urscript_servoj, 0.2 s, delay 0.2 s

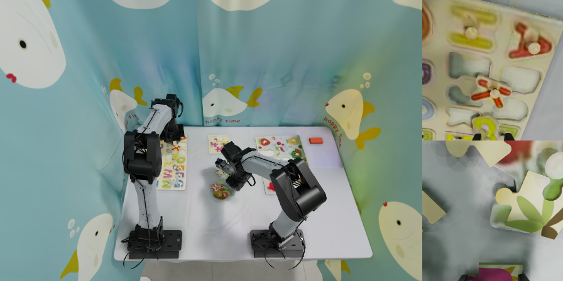R joints 31 96 50 -44 0 -18, 224 -93 13, 0 1 -100, 75 -66 -1, 37. L joints -7 122 99 -68 1 -16, 403 182 70, -1 0 -100, 16 -99 0, 19. Camera -115 18 930, 52 0 -85, -1 -100 0
servoj([0.5384, 1.6770, 0.8733, -0.7675, -0.0031, -0.3127]) # right
rq_move(156) # right
servoj([-0.1137, 2.1239, 1.7265, -1.1834, 0.0100, -0.2810]) # left
rq_move(204) # left

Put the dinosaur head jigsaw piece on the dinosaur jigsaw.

servoj([0.5382, 1.6388, 0.9878, -0.9292, 0.0036, -0.3129]) # right
rq_move(195) # right
servoj([-0.1158, 2.1346, 1.7275, -1.1855, 0.0068, -0.2832]) # left
rq_move(208) # left
